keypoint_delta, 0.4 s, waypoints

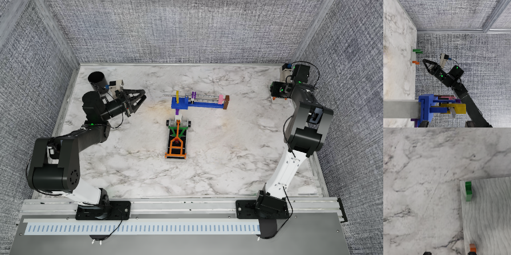R 407 840 675, -10 76 64, 99 14 -1, 29. L -176 702 531, 83 2 55, 2 -100 0, 28. Camera 923, 2 87 48, 100 -2 0

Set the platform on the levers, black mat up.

R509498508522495514514481518 L499500501501494498501503498
